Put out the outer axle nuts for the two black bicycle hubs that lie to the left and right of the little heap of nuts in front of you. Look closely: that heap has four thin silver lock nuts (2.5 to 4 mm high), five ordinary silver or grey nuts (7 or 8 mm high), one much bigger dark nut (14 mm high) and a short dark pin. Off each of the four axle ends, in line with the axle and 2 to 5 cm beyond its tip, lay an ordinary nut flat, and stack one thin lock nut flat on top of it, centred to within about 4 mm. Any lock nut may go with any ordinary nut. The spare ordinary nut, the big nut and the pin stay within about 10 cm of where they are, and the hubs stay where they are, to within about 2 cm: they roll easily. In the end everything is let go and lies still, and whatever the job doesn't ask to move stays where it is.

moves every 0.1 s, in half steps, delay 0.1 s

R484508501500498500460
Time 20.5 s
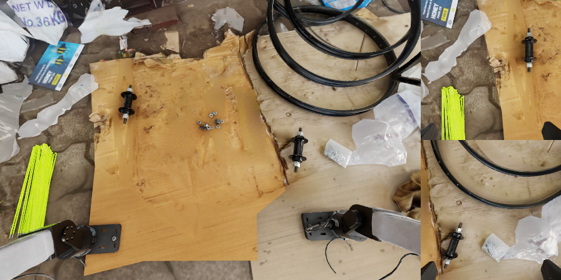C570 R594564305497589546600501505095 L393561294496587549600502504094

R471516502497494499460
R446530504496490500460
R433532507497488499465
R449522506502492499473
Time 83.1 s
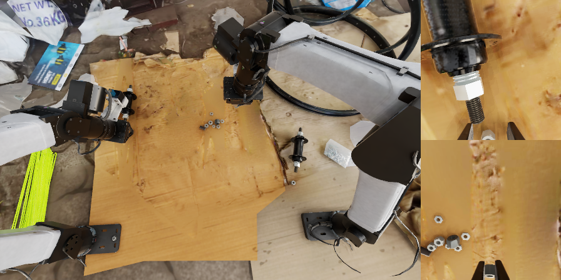C570 R518618320497600509600503499011 L426634305508595532598499479032

R556470495 L498452494
R559468500503500505490 L501432502507502500492
R562472496503498505490 L505420504508504502492
R579480490499500503490 L508406502508508502495
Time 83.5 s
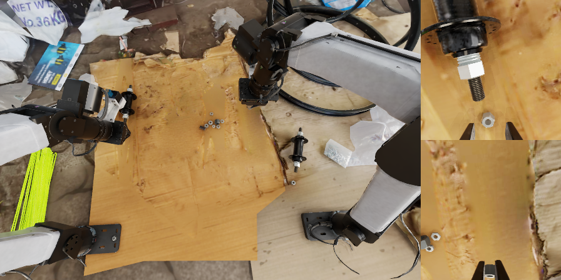C570 R529618320498600506600502496011 L425630303508595530598499479024

R558476494 L508422502507508503500
R560472497502498503490 L525434498502516503500
R562472493502498503490 L543446496499524506500
R577474486499498503490 L558442498497532507500
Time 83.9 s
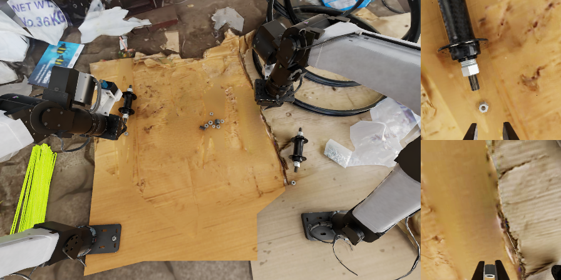C570 R540619319500600504600501493011 L429621303509595531597499474024

R588472489499500503490 L565456506497534507500
R591474489499500503490 L568476506495534508500
R587476487499498503490 L570490505494534509500
R586478485499496503490 L571492507495536510500
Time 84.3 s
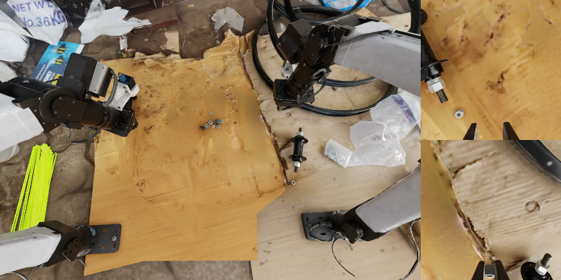C570 R555619318501600501599500488011 L440618304512596526591500458024

R586480485499496503490 L570486512498536508500
R583482485498494501490 L566482515500536507500
R567506486499494503490 L572484516500540507500
R551532487499494503490 L579486516498544508500
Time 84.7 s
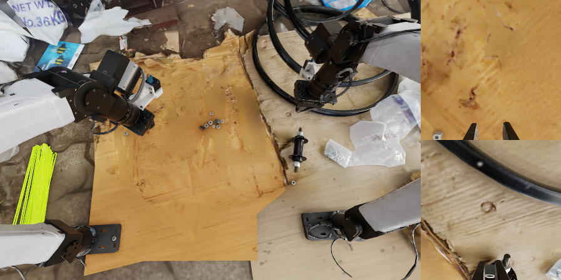C570 R569620317501600498599499486011 L452619306513597522582502443024

R528532489501492502490 L564486511500536507500
R512528500505492504490 L566486510500538507500
R503524508509494503490 L568484509500542507500
R502522506507496503490 L564482511500536507500
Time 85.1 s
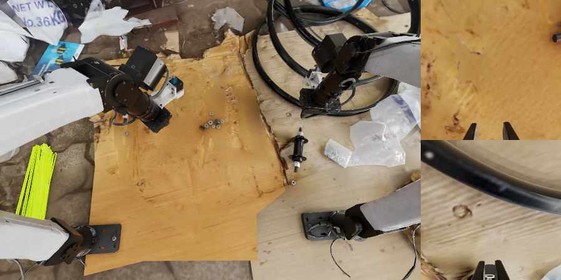C570 R573627316501600497599499487011 L463620309513597518570504428024

R502516503 L569482508500538507500
R502508506 L571484504498540508500
R501506502 L564484507500536507500
R502506496 L570486505500538507500
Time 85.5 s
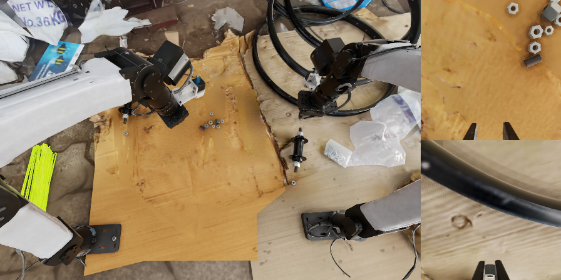C570 R573629317500600499599499487011 L475620312514598516556506417024

R501504494 L570486502498538508500
R503502493 L571484507500538507500
R503500493 L569490503500536507500
R502500492 L556496498498530508500
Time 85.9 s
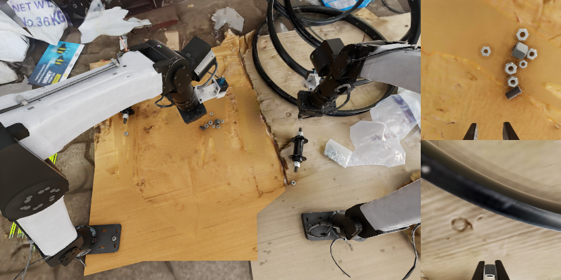C570 R573629317500600500599500487011 L488620314514598514541507409024

R502500492 L546498497498526508500
R502500492 L536498496498522508500
R502500492 L522502493499516506500
R502500492 L513504494500510504500
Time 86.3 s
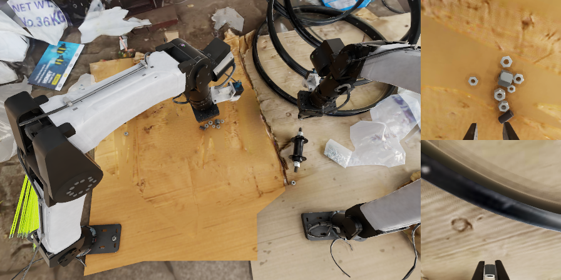C570 R573629317500600500599500488011 L495622315513598512531508405024

R502500492 L506506494499506503500
R501498494 L505508497
R500498496 L508512497
R501496497 L508512497
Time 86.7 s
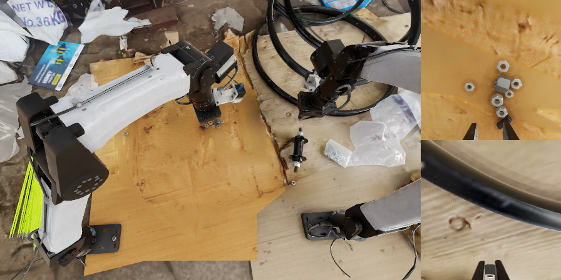C570 R573630316500600499599500488011 L496624315513599512531507405024

R501496497 L507512496
R501498497 L504514495
R499498498 L504510495
R498498497 L502504496
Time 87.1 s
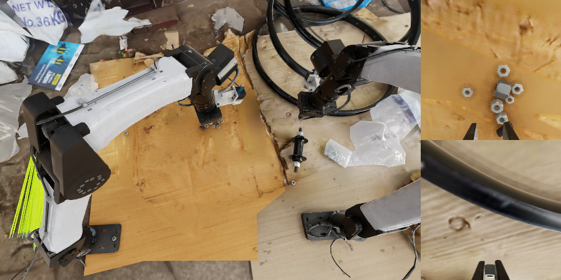C570 R573630316500600499599500489011 L496626315512599511530507405024

R498496497 L503498498
R498498497 L502498496
R498498497 L502498496
R498498497 L501498494
R498496497 L501498494
R498496497 L501498494
R499496498 L501498494
R501498497 L501498494
R501498497 L501498494
R499498498 L501496494
R499496498 L501496494
R501496497 L501498494
R501498497 L500498496
R501498497 L500496496
R501498497 L500496496
R499496498 L500496496
R501496497 L500498496
R501498497 L500498496
R501498497 L500498496
R501498497 L501498497
R501496497 L499498498
R501496497 L499496498
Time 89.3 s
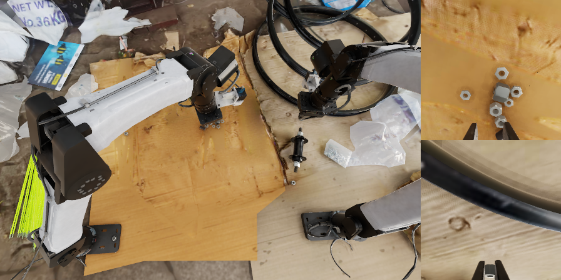C570 R573630316500600499599500489011 L497627315513599511529507405024

R501498497 L499496498
hold
R499504498 L504498495
R499508498 L506500491501498502500
R499514498 L507504493
R498518501 L505508497
R499520506 L500514500
R497522507 L498520504
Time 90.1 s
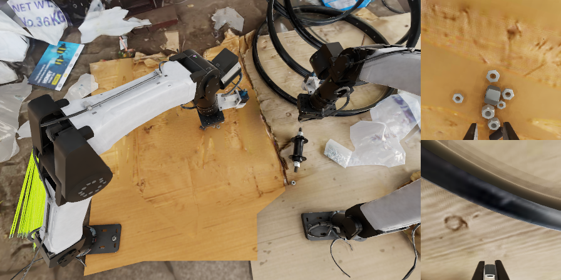C570 R573632315500600498599499489011 L498627313513599511528507404024

R497520507 L496522505
R497516507 L500520507
R498512508 L500522507
R497512507 L499522510
